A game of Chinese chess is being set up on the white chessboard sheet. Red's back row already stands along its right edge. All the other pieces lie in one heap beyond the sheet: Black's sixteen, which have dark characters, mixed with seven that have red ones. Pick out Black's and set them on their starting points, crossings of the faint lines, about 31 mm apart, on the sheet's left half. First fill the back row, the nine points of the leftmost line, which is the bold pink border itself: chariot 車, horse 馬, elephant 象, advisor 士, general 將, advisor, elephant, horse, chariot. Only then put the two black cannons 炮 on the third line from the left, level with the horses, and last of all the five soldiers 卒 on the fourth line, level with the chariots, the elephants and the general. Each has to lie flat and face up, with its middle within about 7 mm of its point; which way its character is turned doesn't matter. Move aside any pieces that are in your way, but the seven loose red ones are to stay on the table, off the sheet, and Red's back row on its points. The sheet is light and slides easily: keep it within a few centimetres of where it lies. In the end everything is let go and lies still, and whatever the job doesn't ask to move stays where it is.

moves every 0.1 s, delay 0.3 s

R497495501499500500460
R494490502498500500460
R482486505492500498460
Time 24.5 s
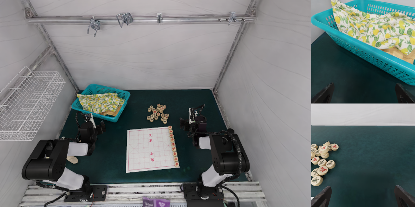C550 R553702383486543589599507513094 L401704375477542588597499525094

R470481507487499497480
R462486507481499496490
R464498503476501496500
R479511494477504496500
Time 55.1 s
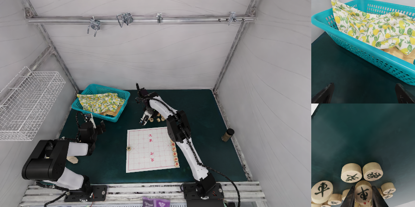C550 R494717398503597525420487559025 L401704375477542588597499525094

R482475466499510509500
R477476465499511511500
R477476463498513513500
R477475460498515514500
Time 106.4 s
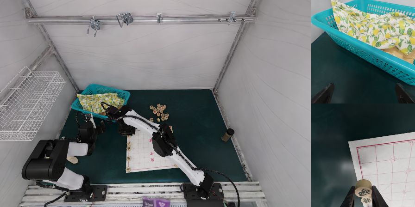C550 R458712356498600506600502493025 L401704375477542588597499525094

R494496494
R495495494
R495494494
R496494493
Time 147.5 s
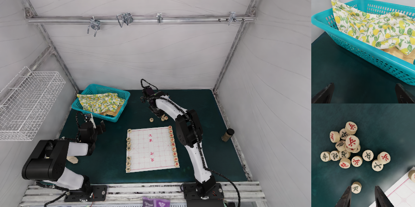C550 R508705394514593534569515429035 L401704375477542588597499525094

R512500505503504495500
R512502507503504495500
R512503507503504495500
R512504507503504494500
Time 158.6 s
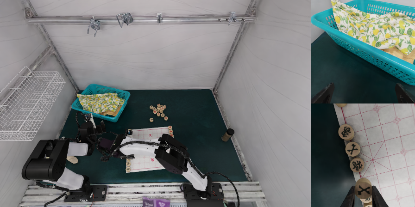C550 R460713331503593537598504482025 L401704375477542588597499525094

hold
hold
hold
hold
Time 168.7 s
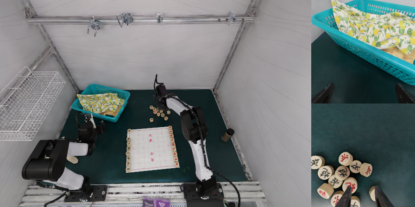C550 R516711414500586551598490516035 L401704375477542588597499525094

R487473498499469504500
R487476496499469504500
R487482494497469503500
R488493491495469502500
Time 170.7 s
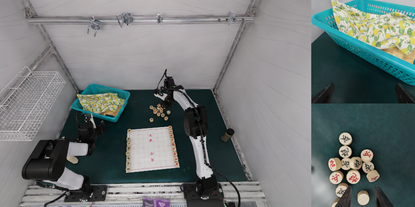C550 R514708414470590531561493579035 L401704375477542588597499525094

hold
hold
hold
hold
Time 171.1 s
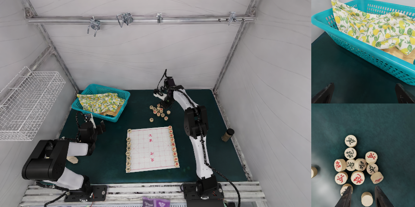C550 R513708413467590529560496580035 L401704375477542588597499525094

R499502500499507499500
R497503500498514499500
R495505501498519499500
R495506502498523498500
R492503503500524498500
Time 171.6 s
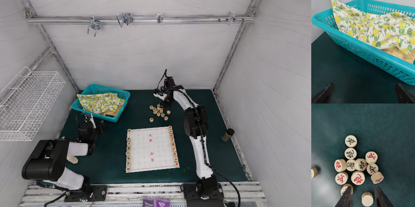C550 R513708413467590529562497579035 L401704375477542588597499525094

R492501505501525498500
R495502505501522498500
R497501506501518498500
R500505506501513498500
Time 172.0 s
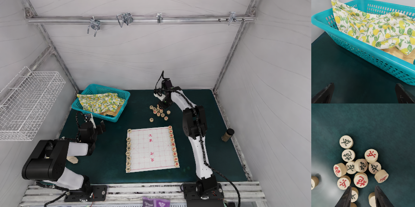C550 R511711412474592530577500564035 L401704375477542588597499525094

R501510505500508498500
R500514504500505497500
R499518503499503497500
R499515503500503497500
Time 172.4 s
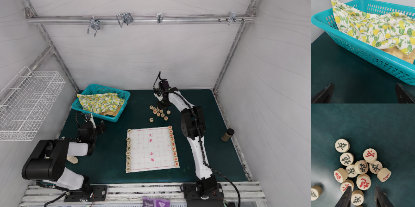C550 R511711412479592532585501553035 L401704375477542588597499525094

R498511504501502498500
R498506504502502498500
R498504504502501498500
R498504504
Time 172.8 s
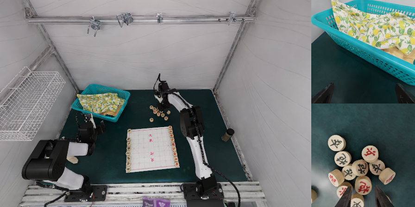C550 R511716412481594529585501552035 L401704375477542588597499525094

R498504504
R498504504502501498500
R498504504502501498500
R497502504
R498501503
R499499503501501500485
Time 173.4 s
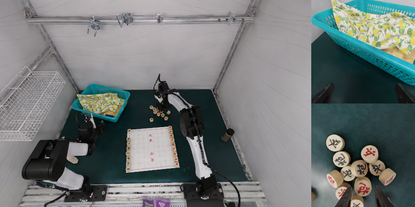C550 R511717412481594530585501552035 L401704375477542588597499525094

R500498503501501500485
R500498502501501500492
R500499501500500500495
R500500500500500500495
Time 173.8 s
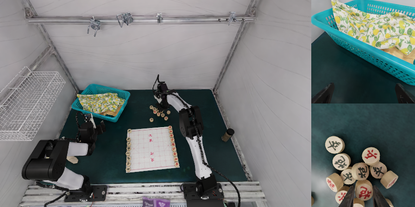C550 R510717413482593531586499551025 L401704375477542588597499525094

R500500499500500500495
R500492499501500501505
R500483499503500501500
R500471500505500502500
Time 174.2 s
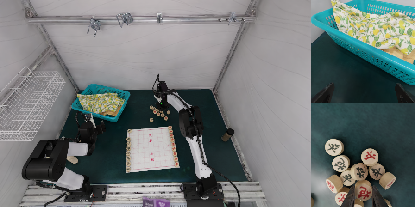C550 R510717413482593532586499551025 L401704375477542588597499525094

R500459501508500503500
R499454498508500503500
R497453496508500503500
R494463484506500503500
R492477471504500502500
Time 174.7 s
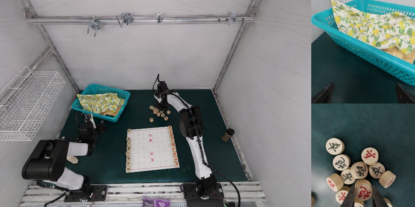C550 R510715413482593532586499551025 L401704375477542588597499525094

R491488461
R490490465504500502500
R491488473505500503500
R494484488506501503500
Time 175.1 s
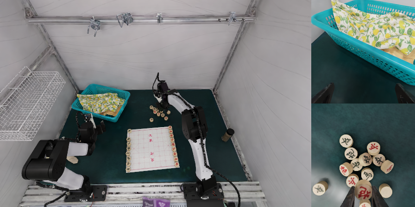C550 R509710406481592534586499551025 L401704375477542588597499525094

R496486492507501503500
R497488493506501503500
R498491489505501502500
R497490492505501502500
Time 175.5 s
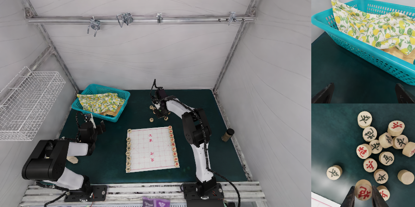C550 R507712396481593533585499552025 L401704375477542588597499525094

R497486496505501502500
R498487499505500502500
R499488501504500502500
R500491499503500501500
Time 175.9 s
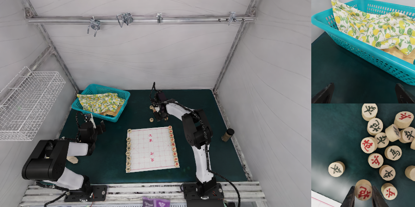C550 R506715392481592533586499551025 L401704375477542588597499525094

R501493499
R501495498501500501500
R501495497
R501493498
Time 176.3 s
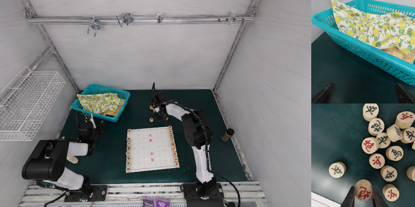C550 R506716392481592534586499551025 L401704375477542588597499525094

R501493498
R501493498
R501493498
R501493498
R501493498
R500492499
R500491501
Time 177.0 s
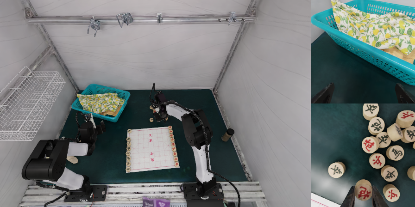C550 R506716392481592534586499551025 L401704375477542588597499525094

R500493502
R500498501
hold
hold
